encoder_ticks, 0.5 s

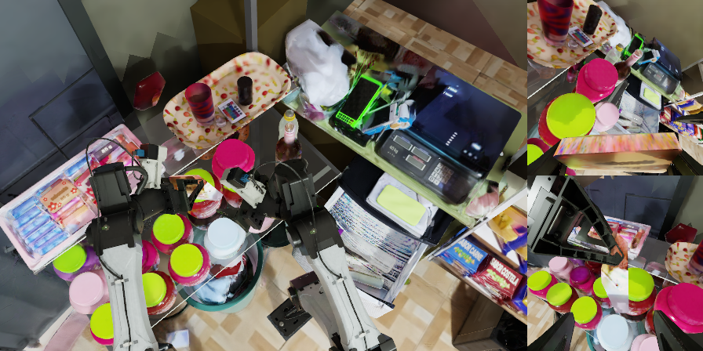R joints -17 48 64 -48 -41 -24, 253 -151 432, 81 44 -39, 49 -87 3, 73. L joints -25 100 108 -55 46 1, 341 -99 427, 14 -85 -51, -75 -43 51, 84. Camera -69 16 1231, 35 -29 -89, -64 -77 0
1859,2592,2781,1502,1581,1776,73,1766,3185,3277,1421,2567,2061,84

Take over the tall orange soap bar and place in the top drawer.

1953,2628,2733,1620,1659,1822,73,1765,3185,3277,1420,2567,2061,43
